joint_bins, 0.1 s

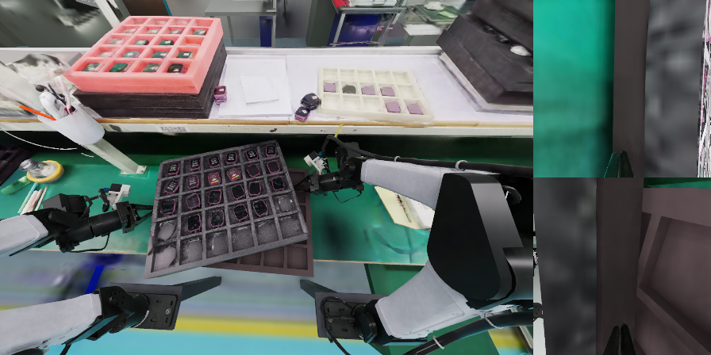R joints 3 115 66 -33 -56 -1, 356 -143 64, 5 84 -55, 18 -55 -82, 0. L joints 38 91 36 -30 56 9, 265 331 62, 55 -62 -56, 17 -57 81, 0. Camera 119 -53 567, 48 3 -88, 3 -100 -1

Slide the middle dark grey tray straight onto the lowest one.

130 129 130 127 127 129 0 125 127 126 129 129 126 0
